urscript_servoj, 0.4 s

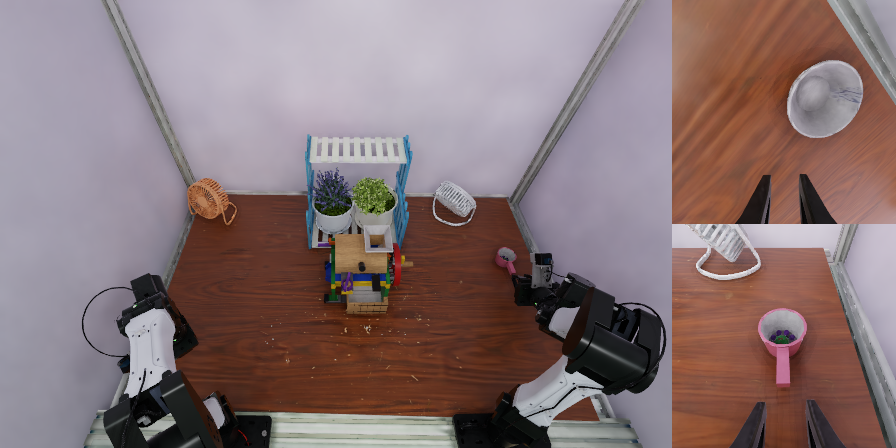R joints -36 98 31 31 -31 -20, 364 -463 53, 87 0 -50, 1 -100 0, 30. L joints 33 67 42 -52 -3 -97, 182 431 78, 16 17 -97, 75 63 23, 21. Camera -115 58 882, 64 0 -77, 0 -100 0
servoj([-0.6351, 1.7146, 0.5497, 0.5419, -0.5374, -0.3491]) # right
rq_move(173) # right
servoj([0.5825, 1.1749, 0.7391, -0.9053, -0.0470, -1.6999]) # left
rq_move(198) # left

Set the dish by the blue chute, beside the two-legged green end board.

rq_move(171) # right
servoj([0.7112, 1.2376, 0.7297, -0.8251, -0.0357, -1.7968]) # left
rq_move(197) # left
